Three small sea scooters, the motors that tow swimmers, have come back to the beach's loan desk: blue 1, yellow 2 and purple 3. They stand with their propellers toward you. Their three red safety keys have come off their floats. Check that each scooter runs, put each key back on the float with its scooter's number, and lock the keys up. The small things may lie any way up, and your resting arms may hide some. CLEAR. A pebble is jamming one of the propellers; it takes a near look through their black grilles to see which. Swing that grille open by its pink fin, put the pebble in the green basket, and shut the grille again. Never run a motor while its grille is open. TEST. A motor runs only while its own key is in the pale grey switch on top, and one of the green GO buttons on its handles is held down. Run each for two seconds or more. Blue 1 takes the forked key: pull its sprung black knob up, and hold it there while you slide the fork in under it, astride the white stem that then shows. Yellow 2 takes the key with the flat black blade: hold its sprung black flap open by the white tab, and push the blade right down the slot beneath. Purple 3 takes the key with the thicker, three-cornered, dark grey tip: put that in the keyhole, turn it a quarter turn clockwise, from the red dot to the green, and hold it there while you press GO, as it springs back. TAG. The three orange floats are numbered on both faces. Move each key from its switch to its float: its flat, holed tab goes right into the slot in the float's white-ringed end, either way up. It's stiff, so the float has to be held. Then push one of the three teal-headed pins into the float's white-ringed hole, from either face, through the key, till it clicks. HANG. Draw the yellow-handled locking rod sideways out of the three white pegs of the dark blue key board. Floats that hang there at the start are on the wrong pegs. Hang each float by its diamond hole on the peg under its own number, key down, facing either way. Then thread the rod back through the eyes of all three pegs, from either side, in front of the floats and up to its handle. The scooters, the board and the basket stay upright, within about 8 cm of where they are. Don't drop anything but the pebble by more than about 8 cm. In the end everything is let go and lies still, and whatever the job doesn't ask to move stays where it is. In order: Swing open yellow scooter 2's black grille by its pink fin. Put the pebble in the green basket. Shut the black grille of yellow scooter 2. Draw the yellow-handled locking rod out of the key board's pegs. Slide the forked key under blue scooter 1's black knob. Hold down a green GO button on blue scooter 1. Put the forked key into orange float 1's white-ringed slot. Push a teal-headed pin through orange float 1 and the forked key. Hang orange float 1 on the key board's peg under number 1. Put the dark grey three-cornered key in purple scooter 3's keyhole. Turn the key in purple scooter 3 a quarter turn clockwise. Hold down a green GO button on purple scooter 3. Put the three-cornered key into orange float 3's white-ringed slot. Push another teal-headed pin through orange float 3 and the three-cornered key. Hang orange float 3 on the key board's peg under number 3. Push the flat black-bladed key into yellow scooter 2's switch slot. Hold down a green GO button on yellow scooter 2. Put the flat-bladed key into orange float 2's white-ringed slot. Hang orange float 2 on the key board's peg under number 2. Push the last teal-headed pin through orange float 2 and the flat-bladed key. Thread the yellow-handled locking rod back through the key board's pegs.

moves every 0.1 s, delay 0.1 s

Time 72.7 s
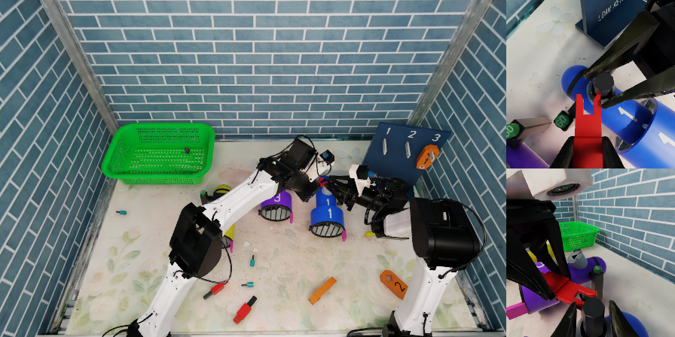C551 R558688384415499552552501585025 L544687380554575538553505415023

R502501501499501501484 L504511484496504502490
R502501500499500500483 L503511483496504503490
R502501500500500500483 L503512483495504503490
R502501500 L504512482495504503490
R502493500502500500490 L504514481495504503490
R502484499505500499490 L504514480495505503490
R502475500508500499490 L504515480495505504490
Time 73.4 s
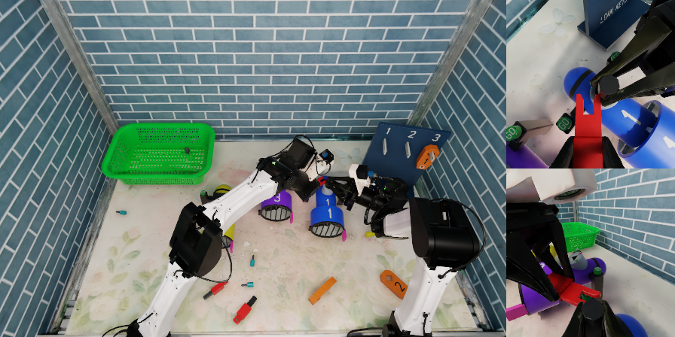C551 R558687384415499552552501585018 L545688381554575538553505415023

R502468500511499498490 L504516479495505504490
R503468500511499498490 L505515479495505504490
R502469500511499498490 L505516478494505504490
R502471500511499499490 L505514481496504504490
R502471500511499499490 L506515480496505504490
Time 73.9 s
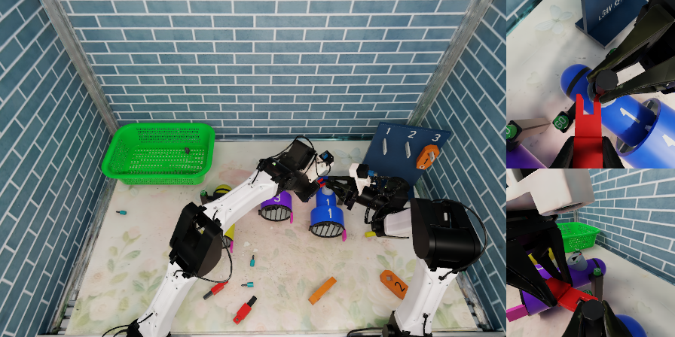C551 R558687384415499552552501585018 L545689380554575537553504415023

R502471500511499499490 L506516479495505504490
R502476500508499499490 L506516479495505504490
R502480500506500499490 L506516479495505504490
R502484500504500499490 L506516479495505504490
R502484500504500499490 L506516479495505504490
R503487500503500500490 L506516479495505504490
R502489500501500500490 L506516480496505504490
R503492499500500500490 L506515480496505504490
R503495499499500500490 L506515480496505504490
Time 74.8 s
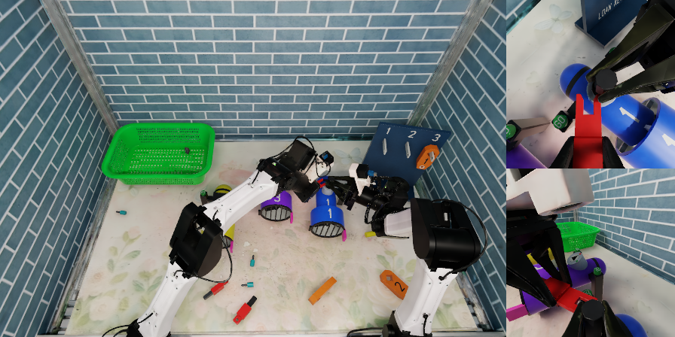C551 R558687384415500552552501585018 L544689380554576537553504415023

R503495499498500501490 L506515480496505504490
R503495499 L506515481496505503490
R503495499 L506515481496505503490
R503495499 L506514481496505503490
R503494499 L506514481496505503490
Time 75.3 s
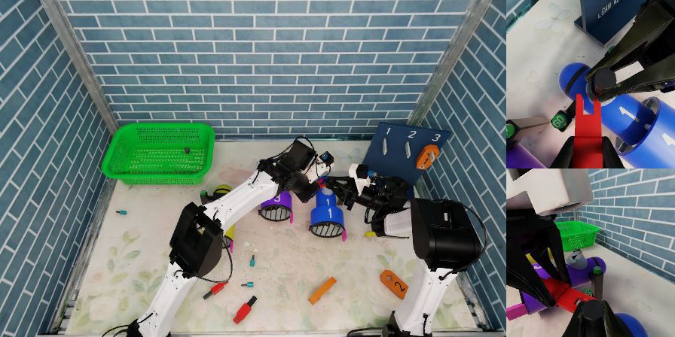C551 R558687384415500552552501585018 L544689380554576537553504415023

R503494499 L506514481496505503490
R502494499 L506514481496505503490
R502494499 L506514481496505503490
R502494499 L506514481496505503490
R502491499501500501490 L506514481496505503490
R501487499503500500490 L506514481496505503490
R500484499505499500490 L506514481496505503490
R500481499507499500490 L506515481496505504490
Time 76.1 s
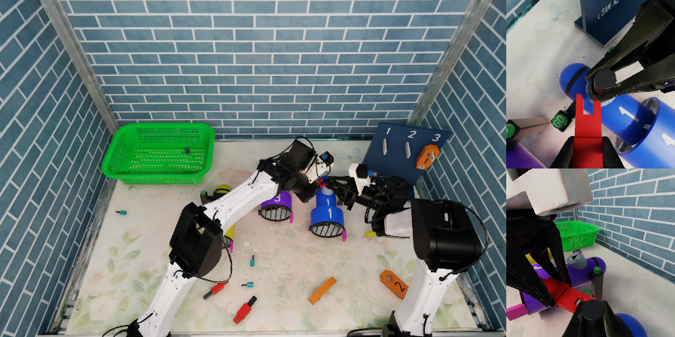C551 R558687384415500552552501585018 L544689380554576537553504415023

R500483500507499500490 L506516481496505504490
R500483500507499500490 L506517481496505504490
R500483500507499500490 L506516481496505504490
R501483500507499500490 L506517481496505504490
R501486500505499500490 L506517481495504504490
R500489499503499500490 L506516481496505504490
R500491499 L506516481496505504490
R500495499501499500490 L506517481496505504490
R500498499500499501490 L506518481495505504490
R500500499499499501490 L506518481495505504490
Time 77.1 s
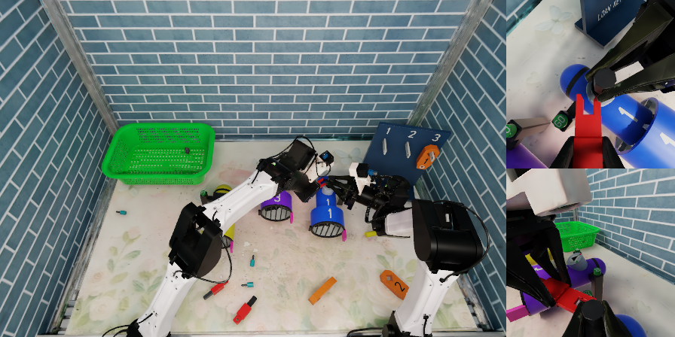C551 R558686384415500553553501585018 L545688380554575537553504415023

L506517481495505504490
L506518481495505504490
L506518481495505504490
L506518481495505504490
L506518481495504504490
L506518481495505504490
L506518481495505504490
L506517481495505504490
L506520479495505505490
L507522477495505505490
L508525476494505505490
L508527474494506506490
L509530472493506506490
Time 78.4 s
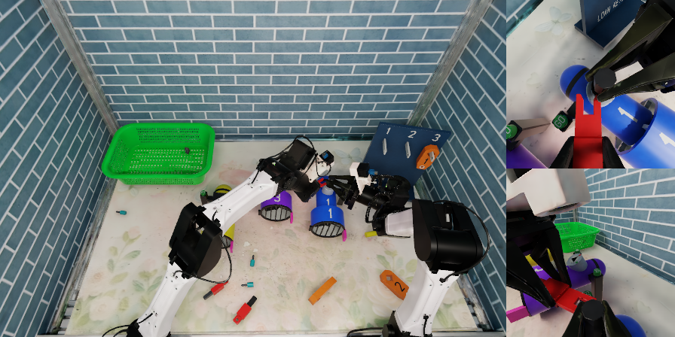C551 R558686384415500553553502585018 L545688380555575537553504415023

L509532470493506507490
L509531470493506507490
L509531471493506507490
L509532471493506507490
L509531471493506507490
L509531471493506507490
L509531471493506507490
L509531471493506507490
L509532471493506507490
L509530473493506507490
L509529476493506506490
L510528479494505506490
L511527481494505506490
L511526484494505506490
L512527485494504505490
R499502500 L513526487495504505490
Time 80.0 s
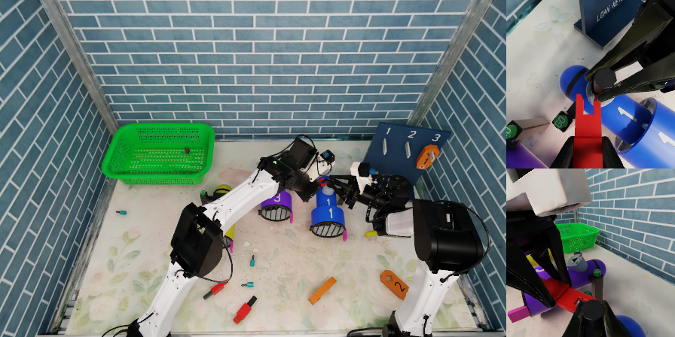C551 R558685384415499552552502585018 L545687380554576536552503415023

R499502500 L514525489496504504490
R499502500 L515525489497504503490
R499502500 L516524491498504503490
R499502500 L517522494498504502490
R499502499 L518522494498504502490
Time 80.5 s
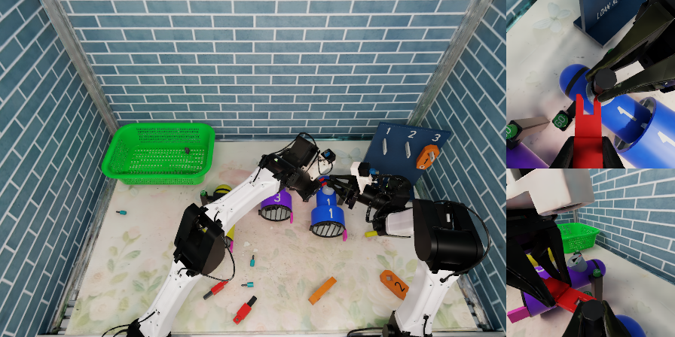C551 R559686384415500553553503585018 L545687380552578535552503415023

R499502499 L519521496499503501490
R499501498 L520519497500503500490
R498501498 L520519498500503500490
R498500498 L521517500501503499490
R498500498 L522516502501503498490
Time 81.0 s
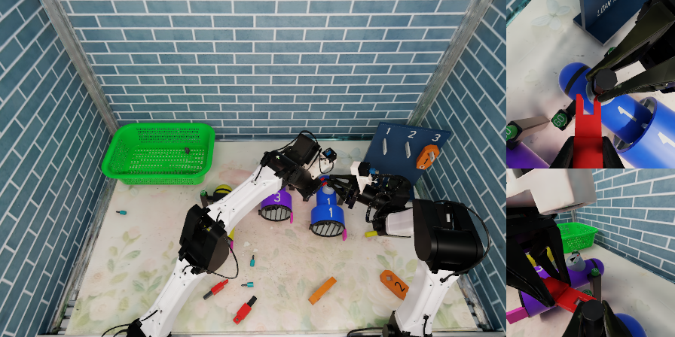C551 R559686384416500554554504584018 L545687380551579533552502415023

R498500497 L523515502502503498490
R498500497 L523515502502503498490
R498500497 L522516501503503497490
R498499497 L522516501503503497490
R498499497 L522516501503503497490
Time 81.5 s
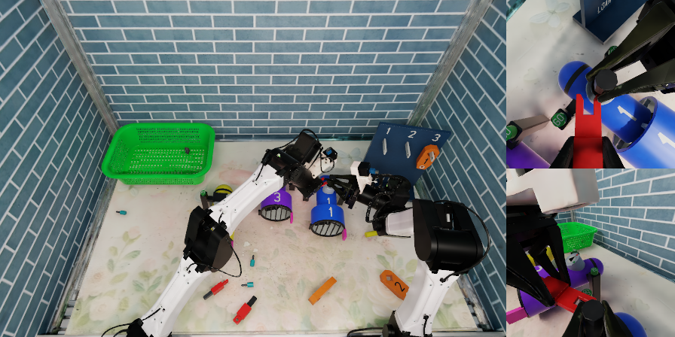C551 R559686385416500554554504584018 L545687380550581532552501415023

R498498497 L522514501504503496490
R498497497 L522514501504503496490
R498497497 L522514501504503496490
R498497497 L523513501503503497490
R498497497 L522513502503503497490
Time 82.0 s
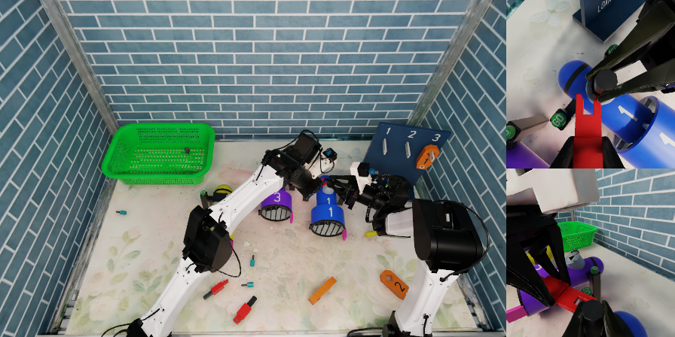C551 R559687385416501554554504584018 L545688380550581532552501415023

R499497497 L518513501504503497490
R499497498 L513513501504502496490
R499497498 L511512499504503496490
R499496499 L509511498504503496490
R500496500 L507510497504502497490
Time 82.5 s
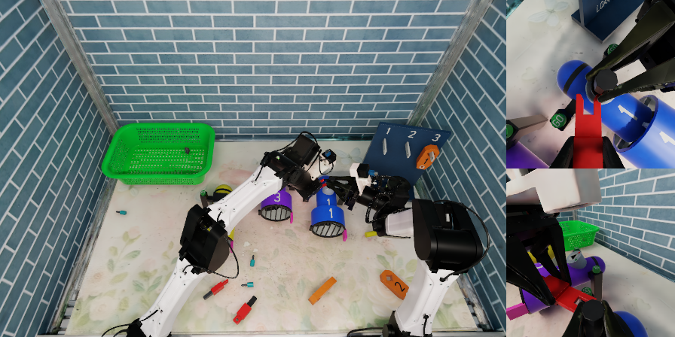C551 R559687384415501553553502585018 L545688380551579533552501415023

R500496501 L504510495503502498490
R500496502 L501509494502502499490
R500496502 L498508492
R500497503 L497507491
R501497503 L495505490
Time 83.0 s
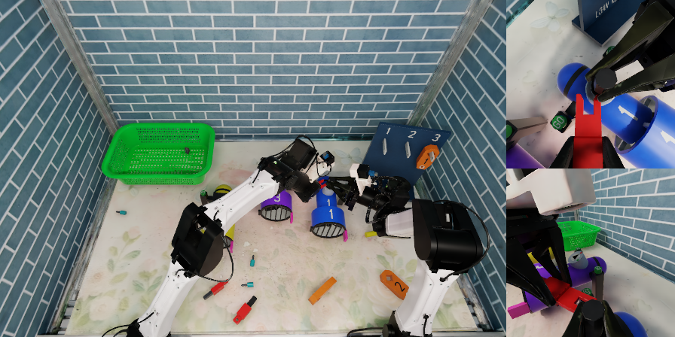C551 R558687383414500552552501586018 L545689379554576535552502415023

R501497503 L495502490499502502490
R501498503 L496500490498503503490
R501498503 L498502490498503503490
R501499503 L501503490498503503490
R501500503 L504505491498503503490
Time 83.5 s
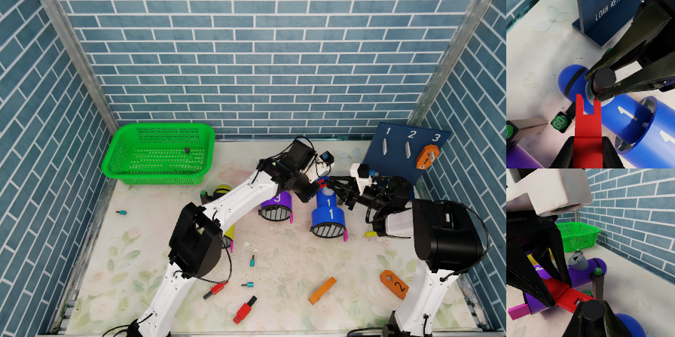C551 R558686383414500552552501586018 L545688379555575536552502415023

R501500503 L504505491498503503490
R501501503 L503506493499502503490
R501501503 L503506493499502503490
R501501503 L503506493499502503490
R501501503 L503506493499502503490
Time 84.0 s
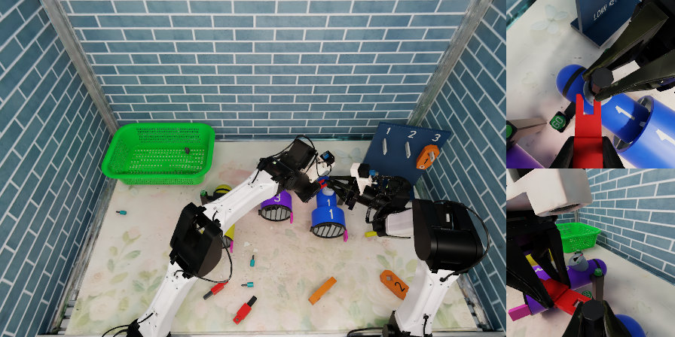C551 R558686383414499552552501586018 L545688379555576535551502414023

R501501503 L503507493500502503490
R501502502 L503507493500502503490
R501502502 L503507493500502502490
R501502502 L503507493500502502490
R501502502 L504510492499502503490
R501501502 L504512490499503503490
R501501502 L505514489498503504490
R501501502 L506517487498503504490
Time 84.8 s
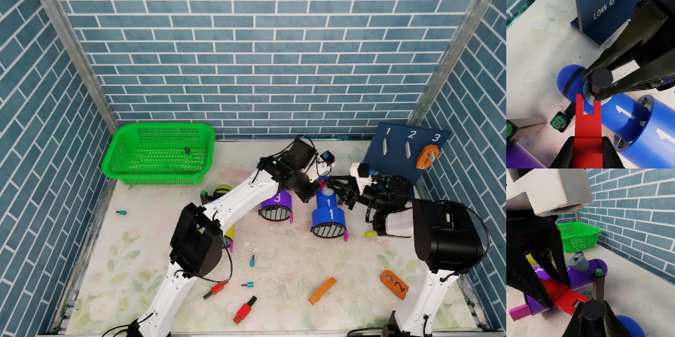C551 R558686383414500551551501586018 L545688379555576534551502414023

R501501501 L506519486498503504490
L507521484497504505490
L506521484497504505490
L506520484497504504490
L507520484497504504490
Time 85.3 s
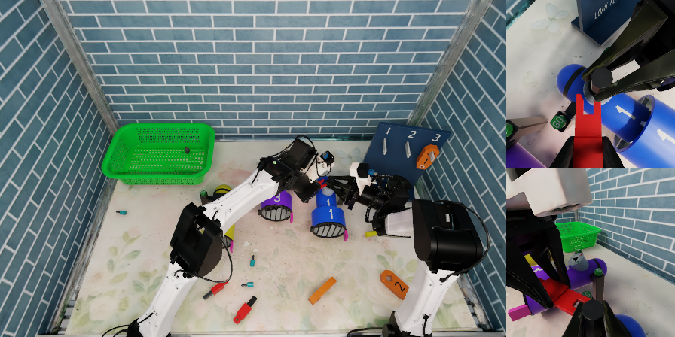C551 R558686384414500552552502586018 L545688379554576535552502414023

L507520484497504504490
L506520484497504504490
L507520484497504504490
L507520483497504504490
L507520483497504504490
L509519485497504504490
L510518488497503504490
L511518489497503504490
L513517490498503504490
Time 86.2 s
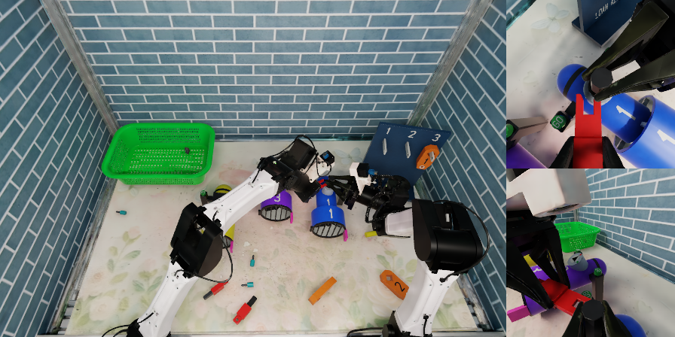C551 R558686384415500552552502585018 L545688379554577535552502415023

L515517492498503503490
L516517493498503503490
L518517494499502502490
R500501498 L520516495
R500501498 L520516496
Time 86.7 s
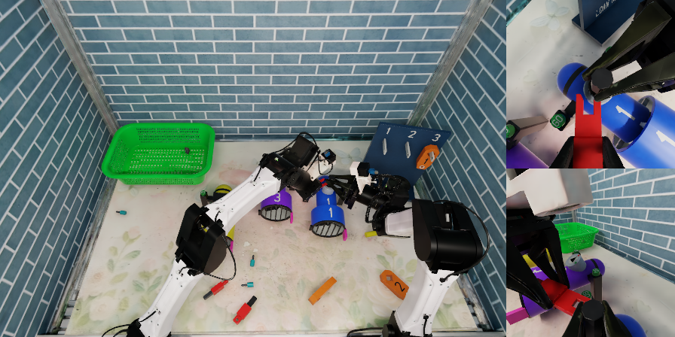C551 R558686384416500554553503584018 L545687380552579533552502415023

R500501498 L522515498
R499501498 L524515499502502499490
R499501497 L525515500502502499490
R499500497 L525515499503502498490
R499500497 L524515499503502498490
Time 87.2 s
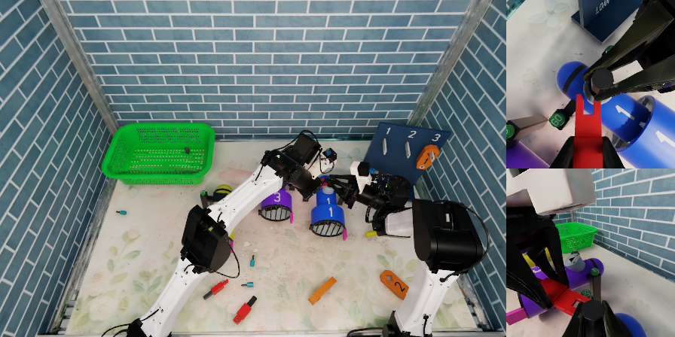C551 R559686385416500554554504584018 L545687380551580532552501415023

R498500497 L524514499504502497490
R498500497 L524514499504502497490
R498500497 L524515499504502497490
R498499497 L524514499504502497490
R498499497 L524514500504502497490
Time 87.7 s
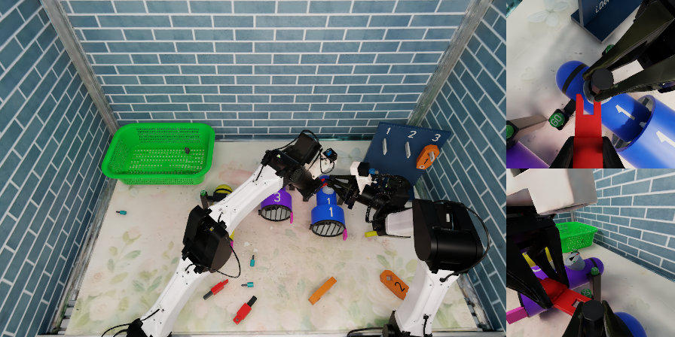C551 R559686385416500554554504584018 L546687380550581531552501415023

R498499498 L524514500504502497490
R498498498 L524513500504502497490
R498498498 L519513500504502497490
R498498498 L514513500504501497490
R498498498 L511513498504501497490
R499498499 L509512498504501497490
R499498501 L506511497504501498490
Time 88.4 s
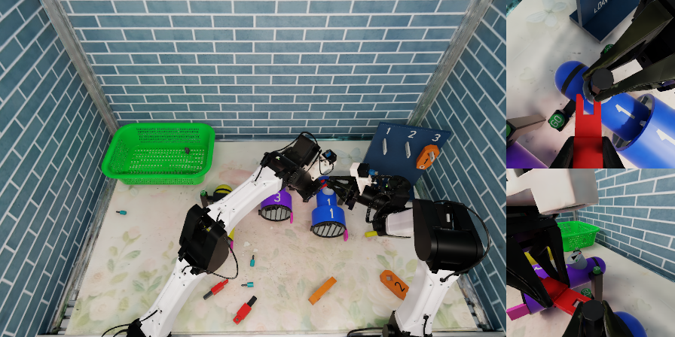C551 R559687384415501552552502585018 L545688379552580532552500414023

R500498502 L504510496503501499490
R500498503 L501510495
R500498503 L498509493
R500498503 L496507492
R500499503 L494506491
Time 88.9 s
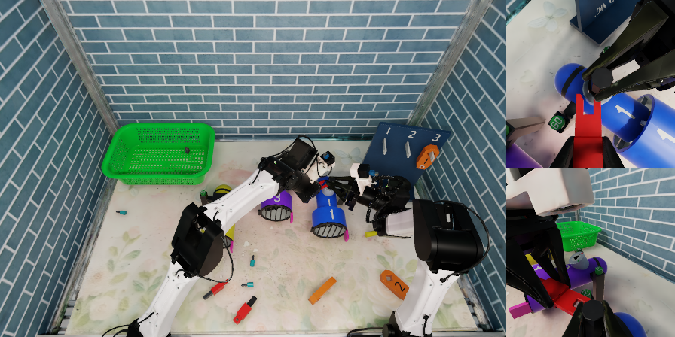C551 R558686383414500551551501586018 L545688378555576534552501414023

R501500504499503501490 L495504492
R501501504498503500490 L495502492499500503490
R501501504498503500490 L498504492499501504490
R501502503 L500506492499501504490
R501502503 L503506492499501504490
R501502503 L503507493499501504490
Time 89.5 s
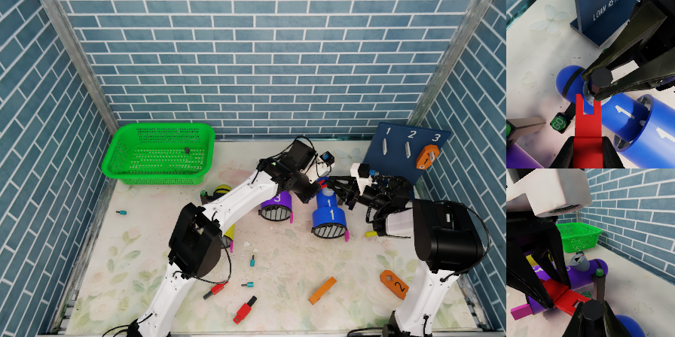C551 R558686383414499551551501586018 L545688378555576535552501414023

R501502503 L503507493499501504490
R501503503 L503507492499501503490
R501503503 L504507492499501503490
R502503503 L504507492499501503490
R501503503 L504507493499501503490
R501503503 L504507493499501503490
